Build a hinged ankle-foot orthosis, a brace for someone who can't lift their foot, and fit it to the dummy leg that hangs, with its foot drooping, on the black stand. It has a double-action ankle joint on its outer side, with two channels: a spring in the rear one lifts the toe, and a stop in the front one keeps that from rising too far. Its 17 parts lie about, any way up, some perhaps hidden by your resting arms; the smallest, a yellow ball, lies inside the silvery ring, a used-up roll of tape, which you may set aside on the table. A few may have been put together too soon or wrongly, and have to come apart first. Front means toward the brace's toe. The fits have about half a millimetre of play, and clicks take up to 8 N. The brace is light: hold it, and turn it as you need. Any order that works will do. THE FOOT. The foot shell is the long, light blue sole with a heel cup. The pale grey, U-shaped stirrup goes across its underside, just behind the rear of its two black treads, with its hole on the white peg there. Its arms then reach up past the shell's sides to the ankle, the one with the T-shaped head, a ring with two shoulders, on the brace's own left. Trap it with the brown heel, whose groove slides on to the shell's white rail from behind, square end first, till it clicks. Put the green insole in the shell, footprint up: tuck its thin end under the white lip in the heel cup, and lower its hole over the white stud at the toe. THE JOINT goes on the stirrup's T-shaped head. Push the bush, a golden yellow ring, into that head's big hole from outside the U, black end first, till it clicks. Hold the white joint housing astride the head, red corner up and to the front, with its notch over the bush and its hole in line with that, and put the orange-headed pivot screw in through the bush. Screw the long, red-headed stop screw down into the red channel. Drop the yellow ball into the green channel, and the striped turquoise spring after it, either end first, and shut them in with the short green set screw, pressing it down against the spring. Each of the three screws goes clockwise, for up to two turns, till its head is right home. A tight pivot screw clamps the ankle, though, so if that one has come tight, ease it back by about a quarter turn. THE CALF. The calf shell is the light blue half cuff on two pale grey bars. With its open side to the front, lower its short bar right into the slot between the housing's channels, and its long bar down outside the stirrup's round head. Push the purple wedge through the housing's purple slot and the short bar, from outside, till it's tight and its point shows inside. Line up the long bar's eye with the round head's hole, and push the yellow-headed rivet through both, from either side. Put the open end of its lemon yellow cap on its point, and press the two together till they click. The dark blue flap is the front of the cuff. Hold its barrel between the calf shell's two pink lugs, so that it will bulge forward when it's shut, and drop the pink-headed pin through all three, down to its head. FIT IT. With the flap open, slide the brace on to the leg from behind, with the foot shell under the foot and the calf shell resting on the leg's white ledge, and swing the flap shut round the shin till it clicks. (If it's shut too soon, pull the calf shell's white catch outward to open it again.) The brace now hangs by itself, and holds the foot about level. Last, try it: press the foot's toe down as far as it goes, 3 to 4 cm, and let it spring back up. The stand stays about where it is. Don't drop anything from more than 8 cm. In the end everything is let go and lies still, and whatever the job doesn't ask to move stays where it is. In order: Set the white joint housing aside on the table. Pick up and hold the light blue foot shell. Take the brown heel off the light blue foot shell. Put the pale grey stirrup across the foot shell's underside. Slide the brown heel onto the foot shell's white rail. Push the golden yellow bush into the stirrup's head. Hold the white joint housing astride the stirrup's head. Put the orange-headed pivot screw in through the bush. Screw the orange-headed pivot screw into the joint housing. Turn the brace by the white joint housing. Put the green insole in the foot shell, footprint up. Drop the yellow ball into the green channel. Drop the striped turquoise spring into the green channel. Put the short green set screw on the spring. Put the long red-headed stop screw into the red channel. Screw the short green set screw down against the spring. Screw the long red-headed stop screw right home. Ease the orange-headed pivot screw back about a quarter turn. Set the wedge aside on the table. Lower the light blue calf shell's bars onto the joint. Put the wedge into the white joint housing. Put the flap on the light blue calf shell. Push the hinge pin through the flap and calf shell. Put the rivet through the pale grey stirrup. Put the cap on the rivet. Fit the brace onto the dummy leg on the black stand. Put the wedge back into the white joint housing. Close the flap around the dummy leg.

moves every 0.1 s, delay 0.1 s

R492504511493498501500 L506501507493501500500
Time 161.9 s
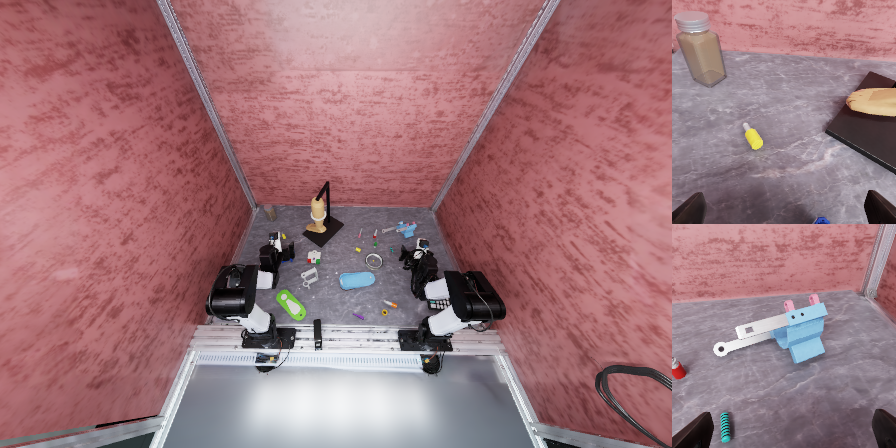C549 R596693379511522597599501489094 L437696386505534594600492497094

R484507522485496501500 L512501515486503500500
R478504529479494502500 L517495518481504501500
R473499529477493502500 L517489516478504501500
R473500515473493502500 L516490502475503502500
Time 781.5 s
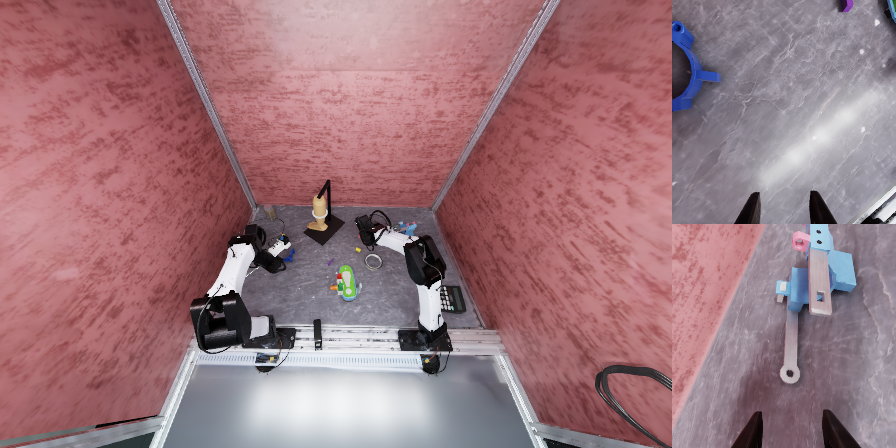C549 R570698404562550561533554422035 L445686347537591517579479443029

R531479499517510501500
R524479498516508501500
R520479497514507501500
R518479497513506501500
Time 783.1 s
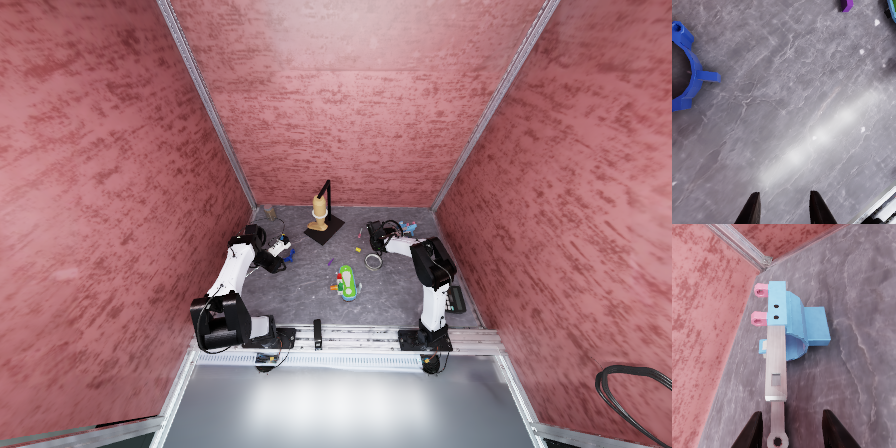C549 R584696401570539560523567429035 L445686347537591517579479443029

R504490500503501500500
R502498499
R501502499
R500502500
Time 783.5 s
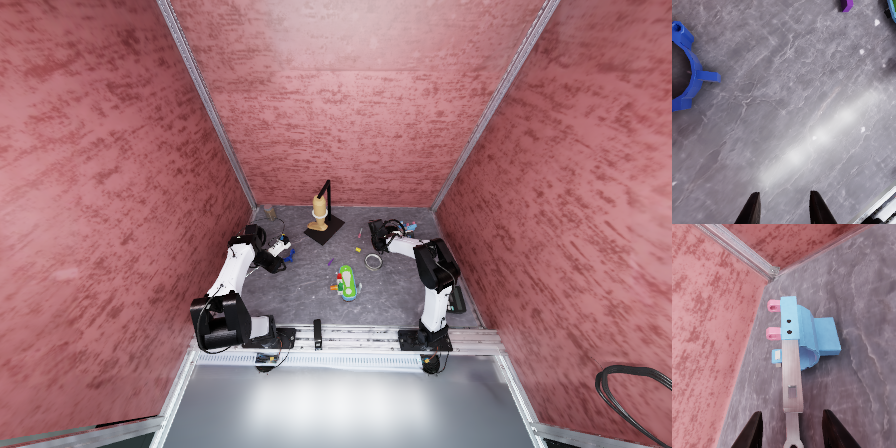C549 R585693401571537560522569431035 L445686347537591517579479443029

hold
hold
R508506509
R516510516
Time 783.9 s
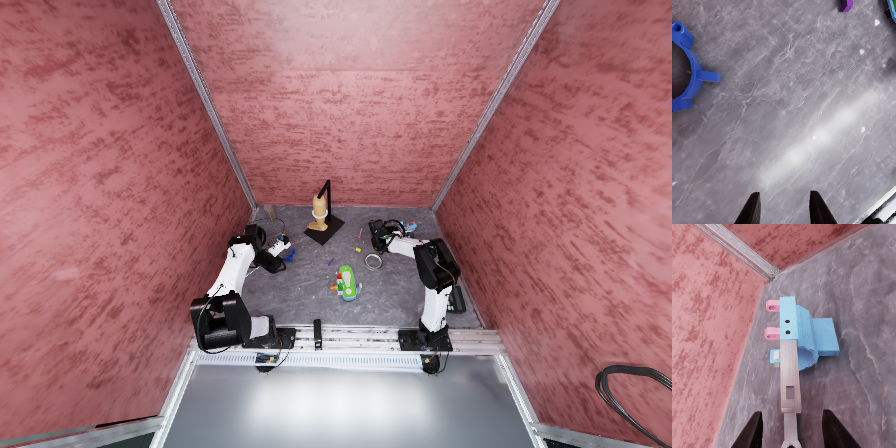C549 R585693401571537560522569431035 L445686347537591517579479443029

R515511516
R512517517499497501500
R506522518498495501500
R505524518497495501500
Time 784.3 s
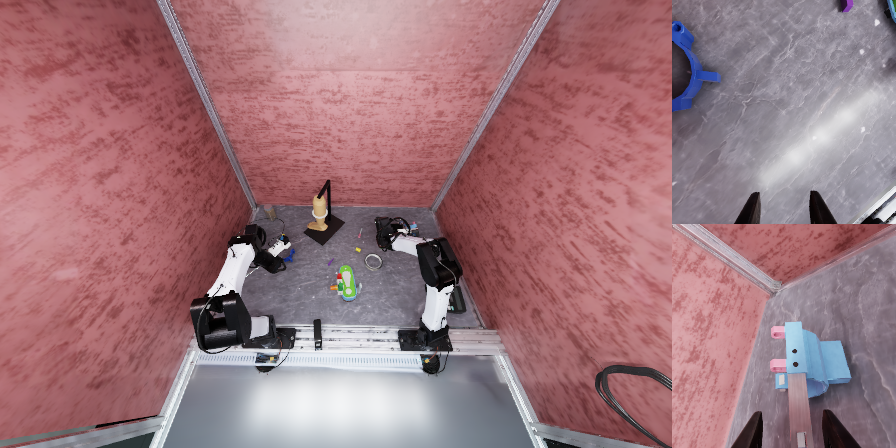C549 R592692405573534559521571433035 L445686347537591517579479443029

R505523516497495501500
R502520513497495502500
R499518513498495502500
R499518512497496502500
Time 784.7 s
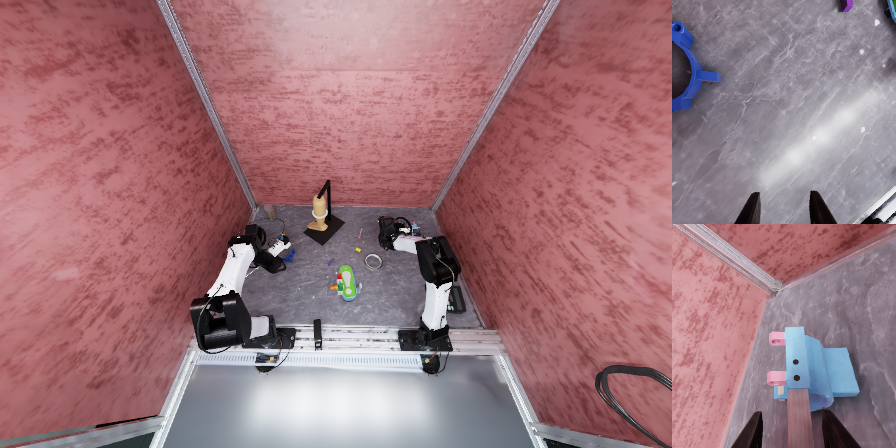C549 R596694408573534560522570433035 L445686347537591517579479443029

R499520512497496502500
R500519512497496502500
R499515514499496503500
R498513513499496503500
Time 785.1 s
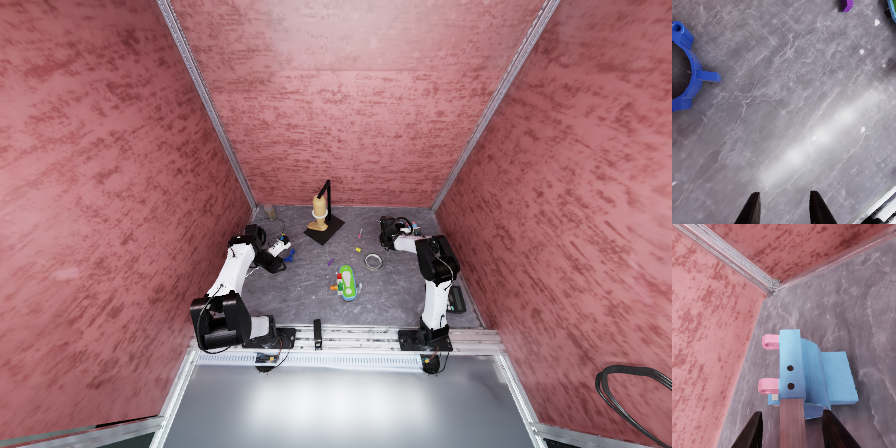C549 R598697409573535559523569431035 L445686347537591517579479443029

R495512512499496503500
R493511511499496503500
R492510510500496503500
R493509510500496503500
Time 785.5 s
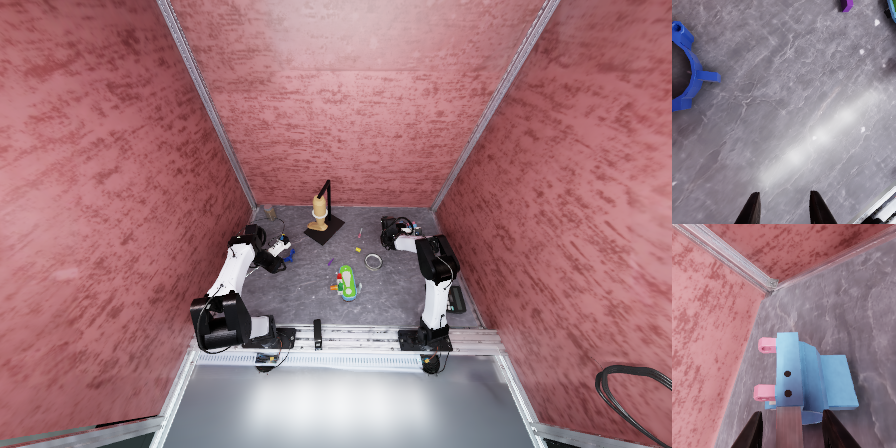C549 R599697409573535559523568431035 L445686347537591517579479443029

R493509510500496503500
R494508508500497502500
R496505506
R497501503
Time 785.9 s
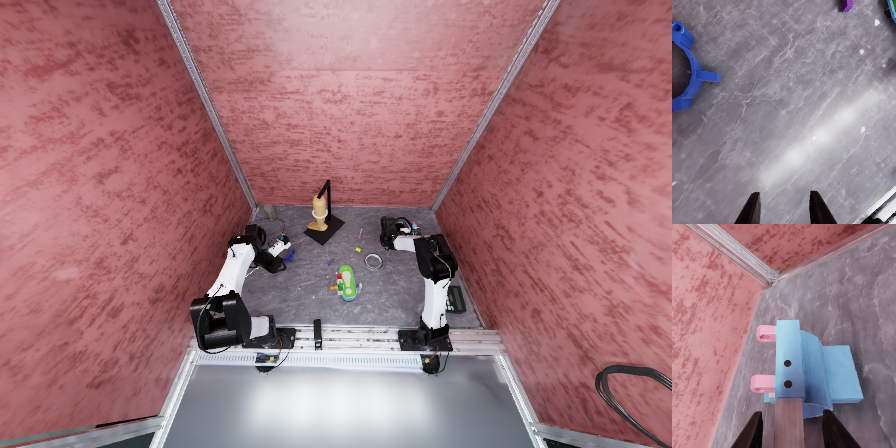C549 R598700411570537561524569431035 L445686347537591517579479443029

R498499502
R499499500
hold
hold
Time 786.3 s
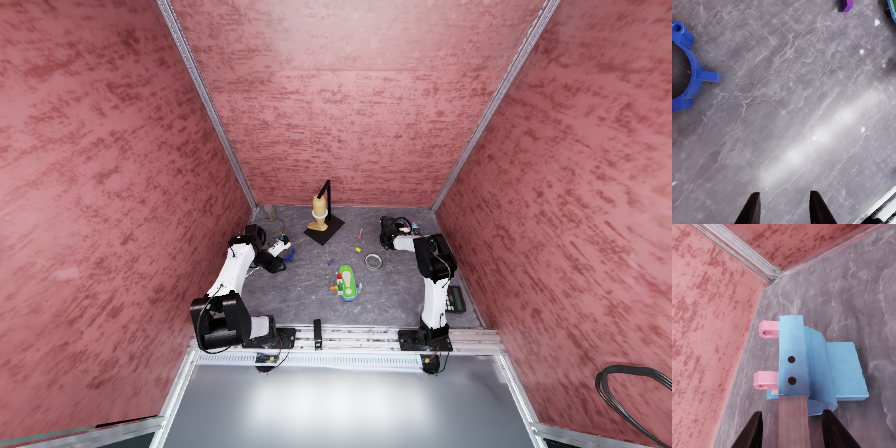C549 R597700412570537561524569432035 L445686347537591517579479443029

R500500499499500500465
R500500499499500500465
R500500499499500500485
R500500499499500500486
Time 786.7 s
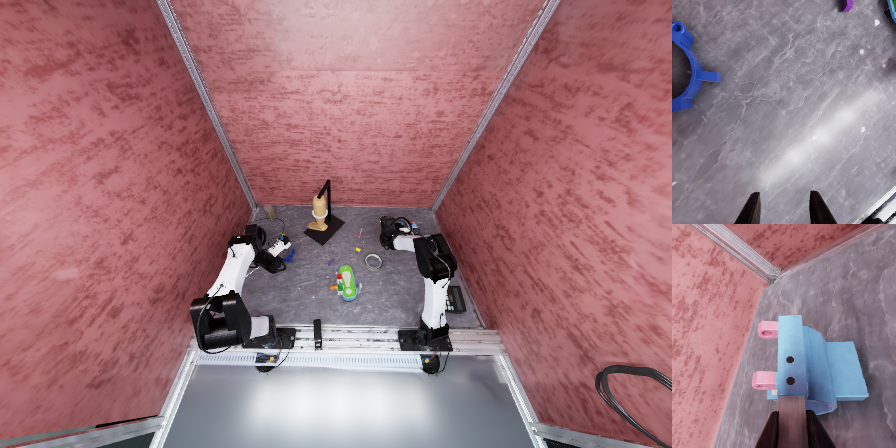C549 R597700412570537561524569432016 L445686347537591517579479443029

R500500499499500500486
hold
hold
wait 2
R500487499
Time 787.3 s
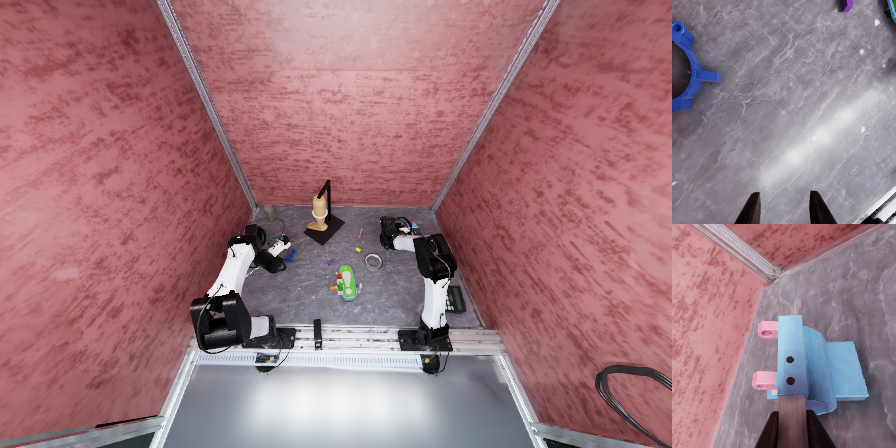C549 R597700412570537561524569432016 L445686347537591517579479443029

R499474498
R496460498499498499490
R492447497500496498490
R493448500503497498490
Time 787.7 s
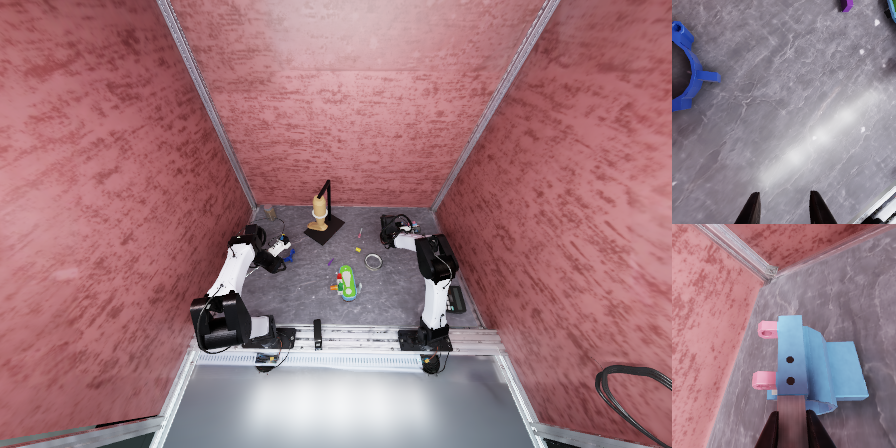C549 R597696411570540560525565428016 L445686347537591517579479443029

R484457500501491495490
R476471499497486491490
R470480497494482488490
R468483495493480486490
